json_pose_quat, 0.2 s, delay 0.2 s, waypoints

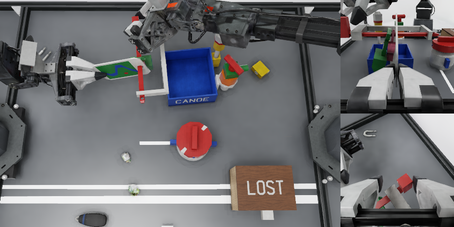R 254 78 181, 32 71 -63, 87 -48 -10, 46. L 154 159 125, 5 -100 1, -100 -5 1, 3. Camera -158 -16 821, 29 1 -96, 0 -100 -1
{"right": {"position": [0.254, 0.078, 0.181], "rotation": [0.256, -0.788, -0.441, -0.346], "gripper": 0.046}, "left": {"position": [0.154, 0.159, 0.125], "rotation": [0.493, 0.510, -0.483, 0.513], "gripper": 0.003}}

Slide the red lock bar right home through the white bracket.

{"right": {"position": [0.252, 0.079, 0.181], "rotation": [0.256, -0.787, -0.444, -0.344]}, "left": {"gripper": 0.015}}
